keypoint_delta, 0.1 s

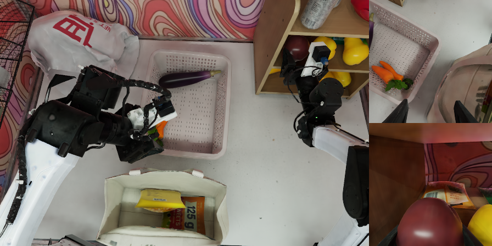R 322 693 515, -12 -4 99, 99 3 12, 62. L -64 621 227, 57 81 15, 36 -9 -93, 53. Camera 905, 1 92 39, 100 -1 0

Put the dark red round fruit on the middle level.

R500499500500498498489499500 L513486474486504464520498483
